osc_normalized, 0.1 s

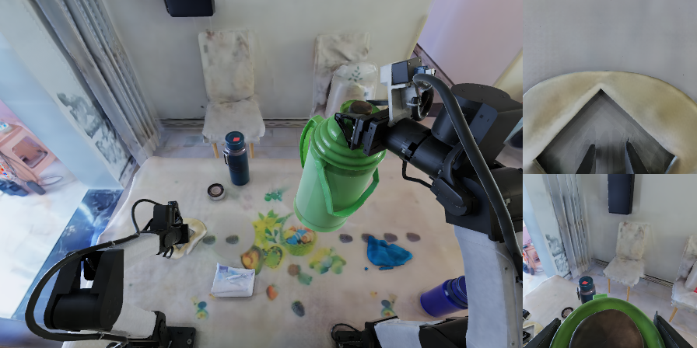R 327 -177 558, 87 48 -14, 48 -88 -1, 73. L 332 317 15, 51 6 -86, 14 -99 1, 22. Camera -63 -13 843, 63 3 -77, 2 -100 -2

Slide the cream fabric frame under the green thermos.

[-0.001, -0.001, 0.002, 0.000, 0.000, 0.000, 0.31, 0.000, -0.005, 0.001, 0.000, 0.000, 0.000, 0.51]
